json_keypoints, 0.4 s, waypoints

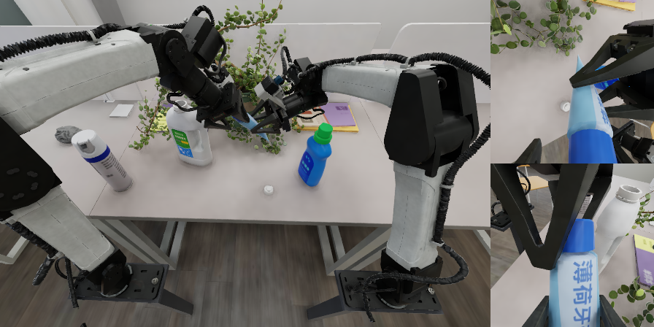R 355 1 191, -24 91 -35, 94 30 14, 41. L 327 43 220, 22 -53 -82, -12 -85 51, 55. Camera -86 2 548, 64 3 -77, 3 -100 -1
{"right": {"points": [383.8, -107.6, 233.1, 326.5, -8.2, 186.6, 384.0, 10.3, 195.4]}, "left": {"points": [299.9, 105.9, 318.4, 322.4, 10.7, 239.3, 331.1, 74.7, 200.6]}}

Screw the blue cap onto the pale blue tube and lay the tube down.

{"right": {"points": [383.8, -107.6, 233.1, 345.8, -2.0, 189.5, 364.6, 4.1, 192.4]}, "left": {"points": [297.4, 110.6, 337.6, 326.7, 13.0, 263.6, 334.9, 76.3, 222.4]}}
